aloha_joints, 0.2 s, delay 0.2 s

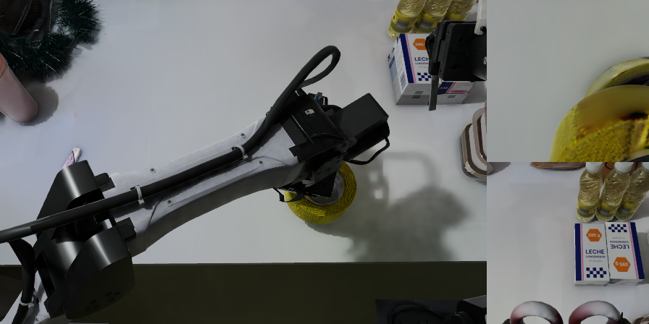R joints 12 71 69 -40 10 7, 359 -300 267, 75 -5 -66, -6 -100 1, 60. L joints -59 133 120 -68 -12 -45, 255 -92 81, 27 -3 -96, -29 -96 -5, 22. Camera 9 -7 699, 41 0 -91, -5 -100 -2
[-1.035, 2.327, 2.087, -1.183, -0.210, -0.780, 0.24, 0.212, 1.245, 1.212, -0.706, 0.171, 0.131, 0.65]

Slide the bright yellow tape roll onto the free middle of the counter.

[-0.878, 2.229, 2.096, -1.215, -0.172, -0.624, 0.00, 0.212, 1.245, 1.212, -0.706, 0.171, 0.131, 0.21]
